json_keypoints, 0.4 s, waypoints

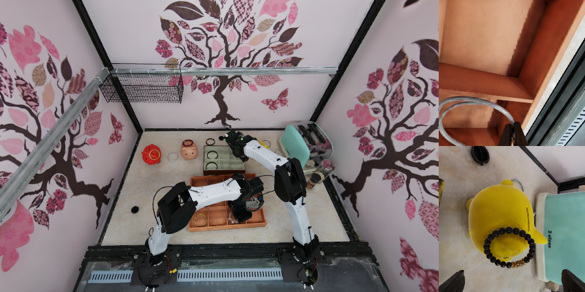R 473 -152 127, 54 -55 -64, 15 -69 71, 89. L 127 -52 65, -25 -10 -96, -89 -38 27, 4. Camera -123 47 883, 64 -1 -77, -1 -100 0
{"right": {"points": [408.5, -86.5, 203.7, 465.2, -115.0, 88.1, 481.2, -189.8, 165.9]}, "left": {"points": [156.9, -40.1, 180.3, 115.7, -56.3, 68.1, 137.3, -47.1, 61.5]}}

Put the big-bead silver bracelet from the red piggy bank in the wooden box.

{"right": {"points": [419.9, -99.0, 184.2, 475.3, -128.9, 68.3, 493.9, -202.0, 147.7]}, "left": {"points": [159.0, -38.9, 162.7, 122.0, -53.2, 49.0, 139.9, -45.9, 44.0]}}
